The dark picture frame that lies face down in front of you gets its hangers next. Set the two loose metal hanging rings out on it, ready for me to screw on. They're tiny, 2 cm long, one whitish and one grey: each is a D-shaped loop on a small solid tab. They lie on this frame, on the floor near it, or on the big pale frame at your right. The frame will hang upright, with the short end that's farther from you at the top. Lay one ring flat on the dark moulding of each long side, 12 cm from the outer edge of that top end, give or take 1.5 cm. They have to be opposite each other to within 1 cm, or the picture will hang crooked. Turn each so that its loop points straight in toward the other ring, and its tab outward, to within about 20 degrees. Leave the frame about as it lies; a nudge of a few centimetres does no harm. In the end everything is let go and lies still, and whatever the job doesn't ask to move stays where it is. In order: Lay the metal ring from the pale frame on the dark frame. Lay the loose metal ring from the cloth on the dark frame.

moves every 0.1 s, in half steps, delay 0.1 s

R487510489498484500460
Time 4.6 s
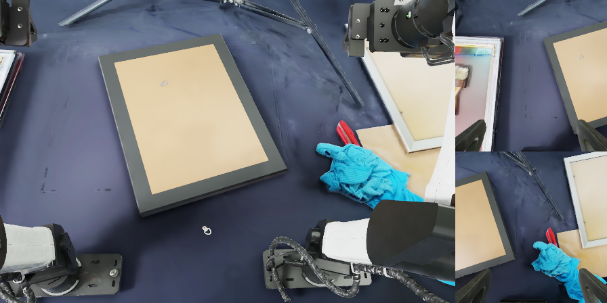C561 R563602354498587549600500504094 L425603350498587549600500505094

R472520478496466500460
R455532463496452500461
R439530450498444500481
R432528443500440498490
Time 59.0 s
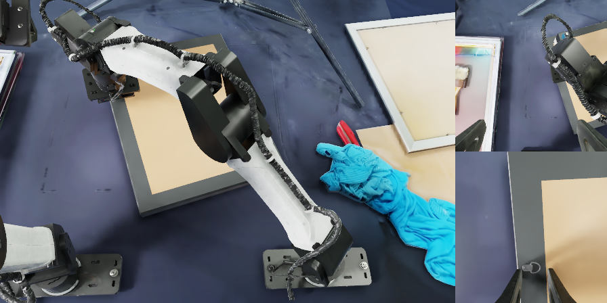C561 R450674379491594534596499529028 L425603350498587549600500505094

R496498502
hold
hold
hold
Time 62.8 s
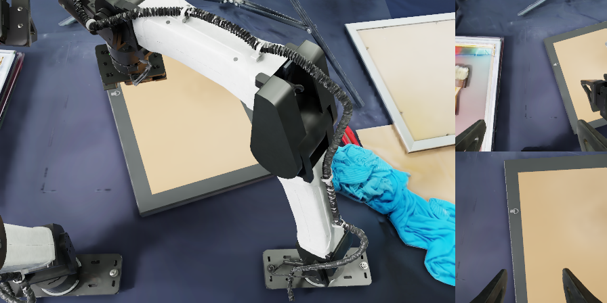C561 R465641364489593535596500528060 L425603350498587549600500505094

R498504502
R498504502
R498504502
R498504502
R498504502
R498504500
hold
R498504500
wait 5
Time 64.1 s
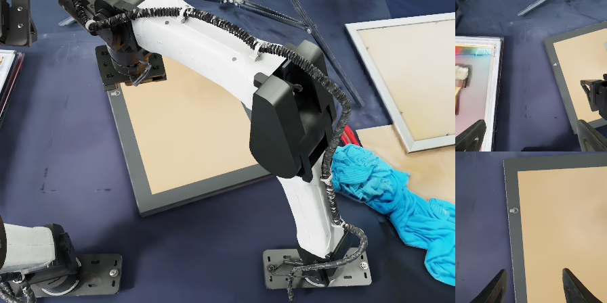C561 R465642364490593535596500528060 L425603350498587549600500505094

hold
hold
hold
hold
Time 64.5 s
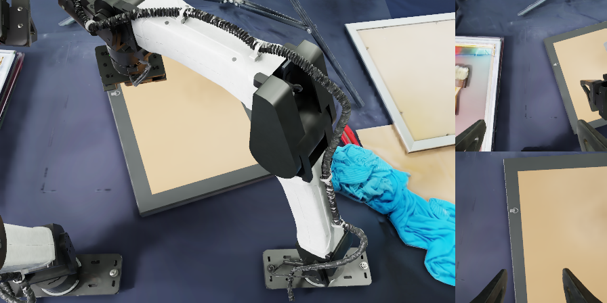C561 R465642364490593535596500529060 L425603350498587549600500505094

hold
hold
hold
hold
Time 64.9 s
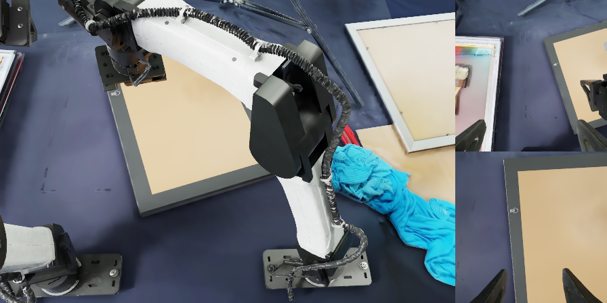C561 R465642364490593535596500528060 L425603350498587549600500505094

hold
hold
hold
hold
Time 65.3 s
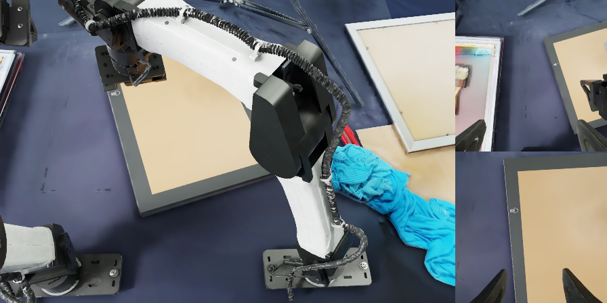C561 R465642364490593535596500528060 L425603350498587549600500505094

done
